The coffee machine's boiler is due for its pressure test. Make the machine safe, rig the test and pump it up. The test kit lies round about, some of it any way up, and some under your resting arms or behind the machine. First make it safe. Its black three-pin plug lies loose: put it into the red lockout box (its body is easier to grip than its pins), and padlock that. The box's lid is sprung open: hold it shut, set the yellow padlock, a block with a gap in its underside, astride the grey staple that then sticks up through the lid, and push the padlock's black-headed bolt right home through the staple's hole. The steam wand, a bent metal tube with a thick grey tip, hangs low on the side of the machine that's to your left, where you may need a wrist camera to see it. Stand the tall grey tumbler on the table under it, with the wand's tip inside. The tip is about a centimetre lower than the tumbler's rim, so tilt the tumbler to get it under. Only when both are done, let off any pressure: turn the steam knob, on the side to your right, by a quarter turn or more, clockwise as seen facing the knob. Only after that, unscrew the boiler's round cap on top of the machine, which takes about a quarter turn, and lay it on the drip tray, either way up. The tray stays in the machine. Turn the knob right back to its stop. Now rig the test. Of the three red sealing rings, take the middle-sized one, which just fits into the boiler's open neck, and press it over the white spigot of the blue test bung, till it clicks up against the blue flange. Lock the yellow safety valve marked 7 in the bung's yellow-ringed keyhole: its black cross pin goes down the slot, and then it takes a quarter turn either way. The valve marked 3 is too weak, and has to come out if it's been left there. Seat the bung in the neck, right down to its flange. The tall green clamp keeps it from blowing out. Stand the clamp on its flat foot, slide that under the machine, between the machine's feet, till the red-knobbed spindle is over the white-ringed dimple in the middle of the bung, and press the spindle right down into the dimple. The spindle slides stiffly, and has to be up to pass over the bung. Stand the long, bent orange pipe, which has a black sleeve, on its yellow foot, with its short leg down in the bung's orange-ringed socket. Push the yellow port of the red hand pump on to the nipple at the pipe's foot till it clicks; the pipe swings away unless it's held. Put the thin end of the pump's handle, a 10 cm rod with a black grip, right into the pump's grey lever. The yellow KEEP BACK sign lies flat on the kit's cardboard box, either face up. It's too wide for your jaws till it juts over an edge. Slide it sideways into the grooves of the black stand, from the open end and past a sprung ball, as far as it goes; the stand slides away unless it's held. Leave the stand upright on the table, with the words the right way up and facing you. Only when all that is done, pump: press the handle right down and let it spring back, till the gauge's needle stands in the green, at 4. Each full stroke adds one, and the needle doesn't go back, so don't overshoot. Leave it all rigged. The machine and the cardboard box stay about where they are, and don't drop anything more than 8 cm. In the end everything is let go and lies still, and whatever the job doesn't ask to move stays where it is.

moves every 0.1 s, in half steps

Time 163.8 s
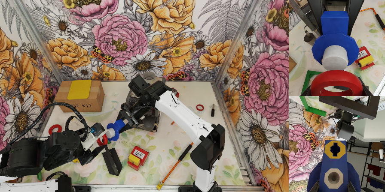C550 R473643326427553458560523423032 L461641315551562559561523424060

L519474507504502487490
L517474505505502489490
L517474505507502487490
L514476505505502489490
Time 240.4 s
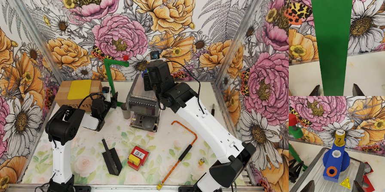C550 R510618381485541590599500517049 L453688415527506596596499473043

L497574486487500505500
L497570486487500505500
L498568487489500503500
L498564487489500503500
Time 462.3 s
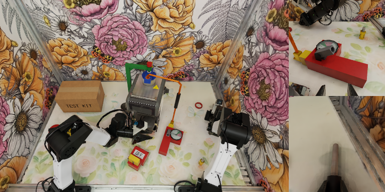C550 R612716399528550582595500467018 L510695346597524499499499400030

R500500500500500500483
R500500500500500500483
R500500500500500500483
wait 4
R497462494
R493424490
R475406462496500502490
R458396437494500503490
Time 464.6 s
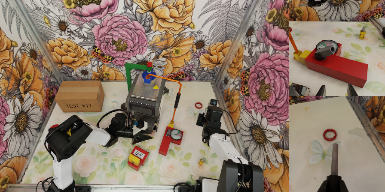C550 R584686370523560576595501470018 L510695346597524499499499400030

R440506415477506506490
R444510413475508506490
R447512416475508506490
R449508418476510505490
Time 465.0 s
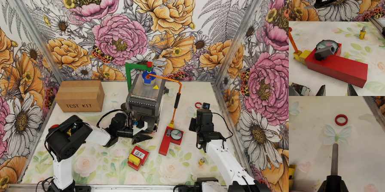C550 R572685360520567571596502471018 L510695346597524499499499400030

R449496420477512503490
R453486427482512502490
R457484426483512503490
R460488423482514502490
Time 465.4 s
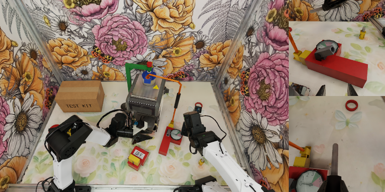C550 R560683352517573566596503472018 L510695346597524499499499400030

R460488420482514502490
R463488426483514500490
R470492430483516500490
R472498434483516498490
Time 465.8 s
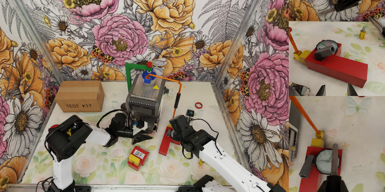C550 R548681343514578561596504472018 L510695346597524499499499400030

R473498435483516498490
R466500440483514498490
R462500441483514498490
R472502451484514496490
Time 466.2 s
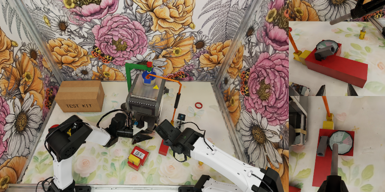C550 R537681336513583554596504471018 L510695346597524499499499400030

R472512462486514495490
R475516471487514496490
R474520475487510496490
R478518482489508497490
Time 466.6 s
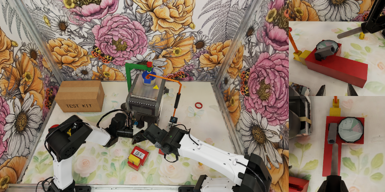C550 R529684333515586548594502467018 L510695346597524499499499400030

R486516486490506499490
R490514490490504499490
R491512492492502500490
R494506494494502500490
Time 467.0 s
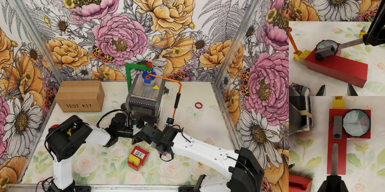C550 R526687332515588545594501465018 L510695346597524499499499400030

R500504497
R507504501
R511506505
R516508507
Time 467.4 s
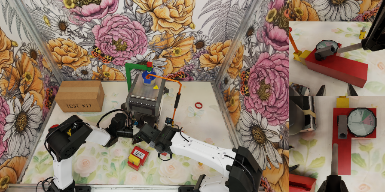C550 R524688333513588545593504465018 L510695346597524499499499400030

R518510504496498493490
R521508501496498493490
R521508495494498492490
R521508492494498492490
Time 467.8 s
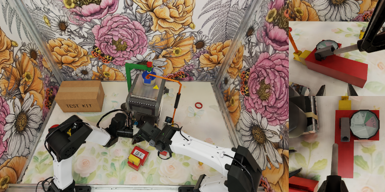C550 R523688335512588545593505465018 L510695346597524499499499400030

R522508491494498492490
R522506491494498492490
R522506491494498492490
R518504490496498493490
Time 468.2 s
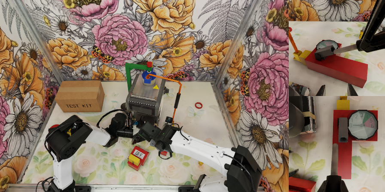C550 R525689335514589544594503465018 L510695346597524499499499400030

R513502493
R508500494
R503496497
R501496499
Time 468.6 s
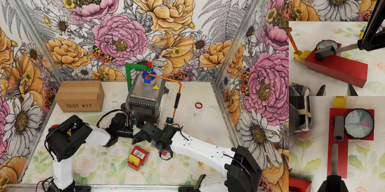C550 R526689334515589543594501466018 L510695346597524499499499400030

R500496500
hold
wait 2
R503502503501502499490
R507506504506504497490
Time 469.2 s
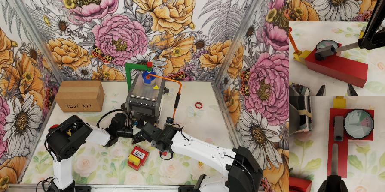C550 R526689334515589543594501466018 L510695346597524499499499400030

R509508508506504497490
R509508511506504497490
R503502514507502498490
R500498514506502500490
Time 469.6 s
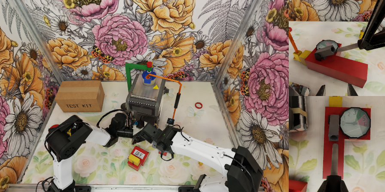C550 R528691333517589543594499465018 L510695346597524499499499400030

R499498513506502500490
R499498513506502500490
R499498513506502500490
R497498511506502500490
R499498510
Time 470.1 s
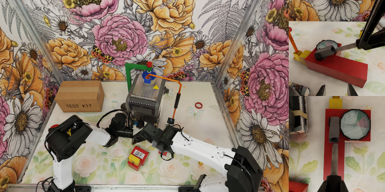C550 R528691334517588544594500465018 L510695346597524499499499400030

R499500507
R499500504
hold
hold
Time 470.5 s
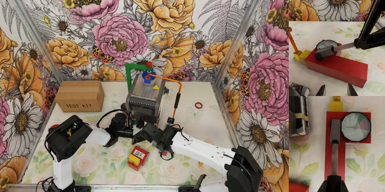C550 R528690335517588545593500464018 L510695346597524499499499400030

hold
hold
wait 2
R500500503
R500500506
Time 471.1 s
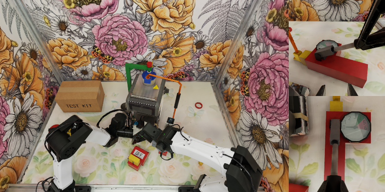C550 R528691335518588545593500464018 L510695346597524499499499400030

R500502508
R499502510
R499504510
R500504511
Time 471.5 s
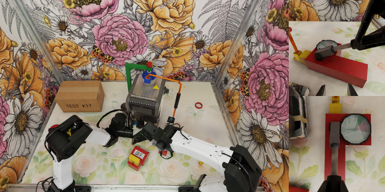C550 R528691337518588545593500463018 L510695346597524499499499400030

R500504508
R500504503
hold
hold
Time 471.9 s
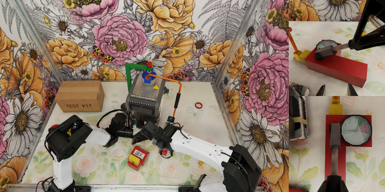C550 R528691337518588545593500463018 L510695346597524499499499400030

hold
R500504503
R502506504
R503508506
R503510508
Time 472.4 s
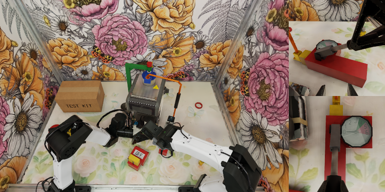C550 R529692338518588545593500464018 L510695346597524499499499400030

R503510511
R503512511
R502508507
R500506503
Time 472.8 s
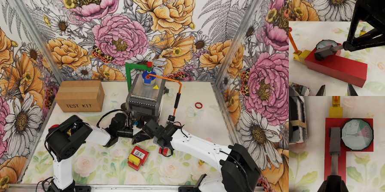C550 R529693340518588545593500464018 L510695346597524499499499400030

hold
hold
hold
hold
hold
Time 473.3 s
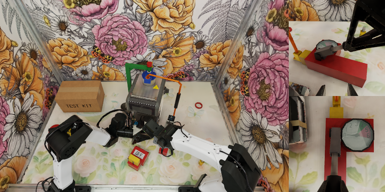C550 R529693340518587545593500464018 L510695346597524499499499400030

hold
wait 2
R503504503
R504506507
R506508511
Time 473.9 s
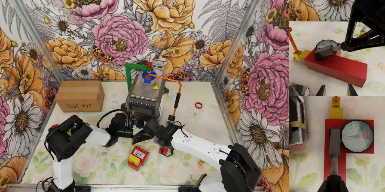C550 R530694341517588545593500464018 L510695346597524499499499400030

R505510513
R503506508
R502504504
hold
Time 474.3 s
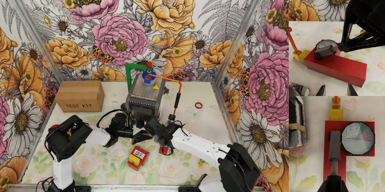C550 R530694342517588545593500464018 L510695346597524499499499400030

hold
R500504503
R502504504
R502504504
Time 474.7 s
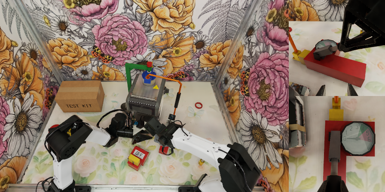C550 R530694342517588545593500464018 L510695346597524499499499400030

R500504503
R500504500
R499504499
R499504499
R499504499
hold
R499504499
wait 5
R500502497500500500516
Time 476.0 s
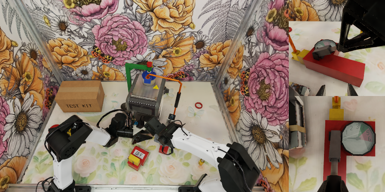C550 R530695343517587545593500464018 L510695346597524499499499400030

R500502497500500500516
R501502499500500500514
R499492501
R497488503
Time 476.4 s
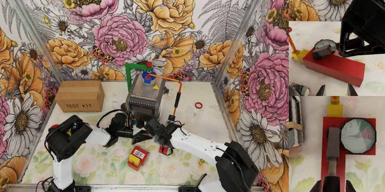C550 R531697342518588544593499464032 L510695346597524499499499400030

R497488503
R499488504
R499488504
R500488503
R500488503
R500492503
R500494503
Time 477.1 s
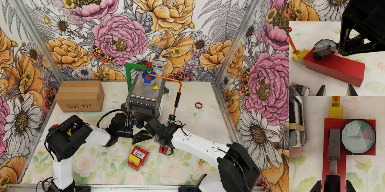C550 R530695342517588545593500464032 L510695346597524499499499400030

hold
hold
hold
hold
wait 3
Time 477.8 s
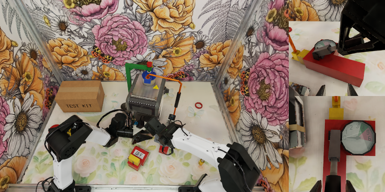C550 R531695342517588545593500464032 L510695346597524499499499400030

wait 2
R497486492 L479478502497488500500
R494472486 L458458501496478502500
R494460480 L439438503493468502500
R494462480497500503500 L432420507496464502500
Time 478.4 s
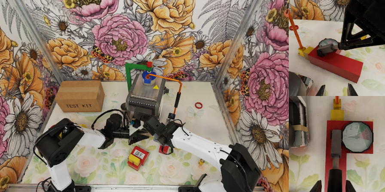C550 R529691341517587546593500464032 L504689345597524508509498400030

R500470480493502504500 L431424511493462502500
R502478483490502507500 L429442507489462506500
R503486489483504514500 L425454503485460507500
R503490494476504522500 L424460502483458509500
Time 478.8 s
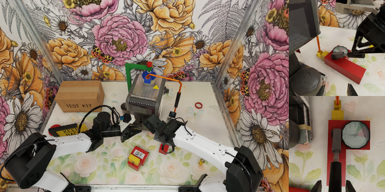C550 R529686341515589543593503463032 L494675346594523525526497403030

R501492499475504526500 L425464500483460509500
R499498499475500526488 L422470497483458512540
R493504496474496525488 L418476493482458513540
R490504496478496523493 L423488493482460513540
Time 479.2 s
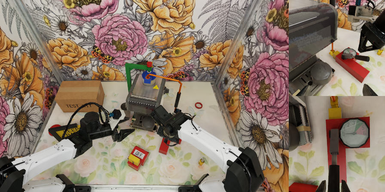C550 R531685342507594534590509457021 L484664345588525541543496410073

R487504493483494517490 L419492489483458514527
R484508490487492510490 L416496486482456516518
R487510490489492506495 L425498486483460514505
R490514493492494506500 L423492485486460514500
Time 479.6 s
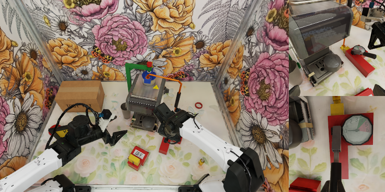C550 R531685342502595530590511458011 L473660343577531555559495420095

R491516495492496506500 L428492486488460516500
R494518497493498504500 L429486484490462513500
R496518499494498503500 L449486490495472509500
R496518499 L457490490495476509500
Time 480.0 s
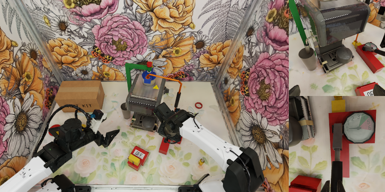C550 R530685342501596529590512458011 L464658341566536566572496431095

R496516499 L463494489495480509500
R496516499 L464488488496480507500
R497516500 L467478488499482504500
R497516500 L473478491500484503500
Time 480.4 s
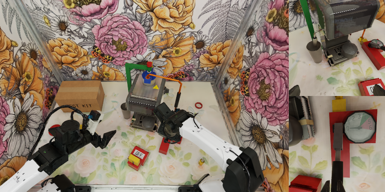C550 R530686342500596528590512459011 L460657339559540570577497436095

R499514499 L474482492500486503500
R499508499 L476486491500488503500
L476482491501488501500
L479480491501490501500
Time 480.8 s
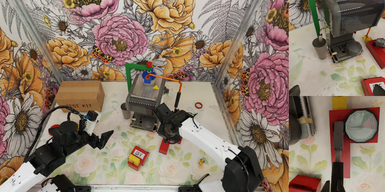C550 R530687342499596527590512459011 L457657338555542572580498441095

L484480493503492500500
L490484496503494500500
L494486497
L496486496
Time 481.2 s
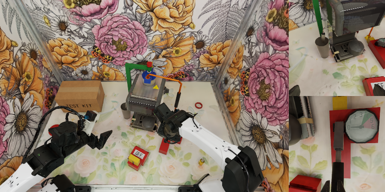C550 R529687342499596527590512459011 L456657338552543573582499442095

L496484496
L497482497
L497484497
L499488499
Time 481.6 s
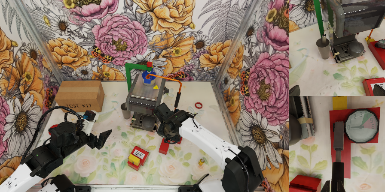C550 R529687342499596527590512459011 L455655338552542574582499443095

hold
hold
hold
hold
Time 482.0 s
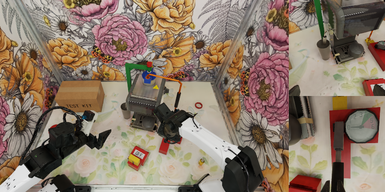C550 R529687342499596527590512459011 L455654337552541575582499443095

hold
R500516489493496496500
R500532480489494492500
R495544473484490488500
R489548471483488486500
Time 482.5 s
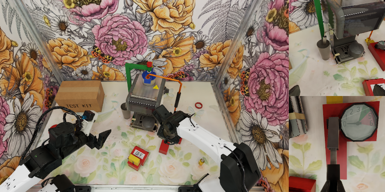C550 R530691340503597522591507460011 L455654337552541575582499443095

R488548472483488486500
R491552472481490485500
R492552476480492483500
R495554479480492483500
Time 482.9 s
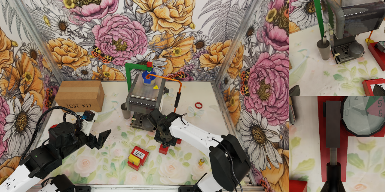C550 R529699337509599513593496463012 L455654337552541575582499443095

R495536485486494489500
R497518489491496495500
R498514487493496496500
R497514489493496496500
R497514489493496496500
R497514489493496496500
R498492493503498503500
R500468497510500510500
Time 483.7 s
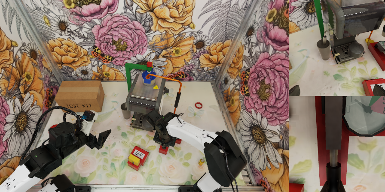C550 R528701337511599512593494464012 L455654337552541575582499443095

R504448507517504517500
R507430515523506519500
R509428522523510519500
R511432529522510518500
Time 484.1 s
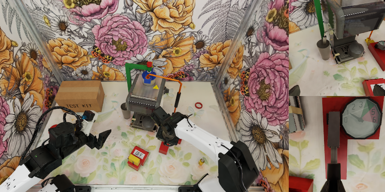C550 R530692339503597522592506461012 L455654337552541575582499443095

R506450523514508511500
R500466514509504508500
R499478504504500504500
R497480503
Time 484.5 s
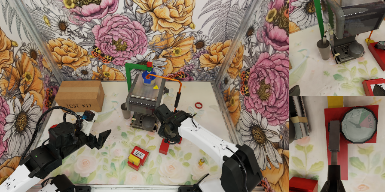C550 R531689341501597525590510458012 L455654337552541575582499443095

R497480503
R496480502
R496480502504500504500
R497484503
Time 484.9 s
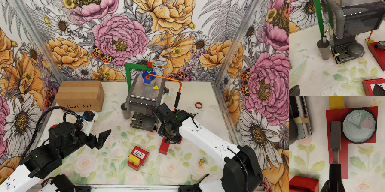C550 R530687341500597526590511458012 L455654337552541575582499443095

R499492501
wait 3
R496518490496496496500
R493532482491492492500
R490548473484490488500
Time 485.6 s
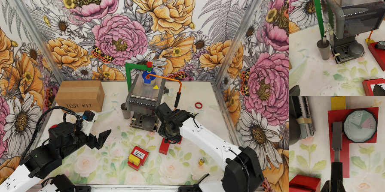C550 R530687341499597526591512459012 L455654337552541575582499443095

R489562468480488483500
R492572468477488481500
R495572468476490479500
R499574472476492479500
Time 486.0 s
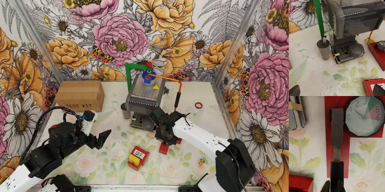C550 R528695338505598518593502463012 L455654337552541575582499443095

R499574475474494478500
R504556479481496482500
R504538484488496489500
R504522487494498494500
